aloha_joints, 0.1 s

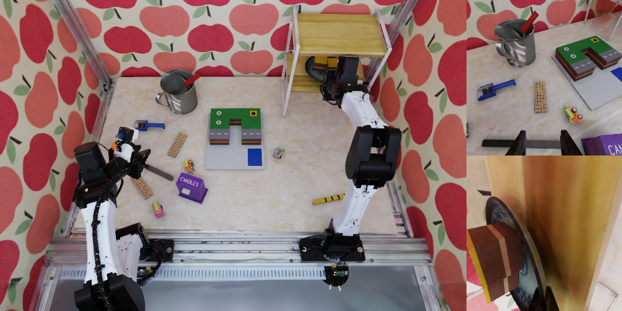R joints -4 112 91 -17 -2 89, 559 -336 186, 78 -2 -63, -63 3 -78, 4. L joints 20 42 36 -30 39 25, 261 287 216, 80 -38 -47, -43 -90 -1, 33. Camera -177 -2 968, 48 1 -87, 0 -100 -1
[0.354, 0.726, 0.629, -0.531, 0.676, 0.431, 0.36, -0.064, 1.959, 1.589, -0.303, -0.029, 1.560, 0.05]

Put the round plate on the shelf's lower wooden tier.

[0.354, 0.726, 0.629, -0.531, 0.676, 0.431, 0.35, -0.063, 1.980, 1.586, -0.283, -0.016, 1.561, 0.00]
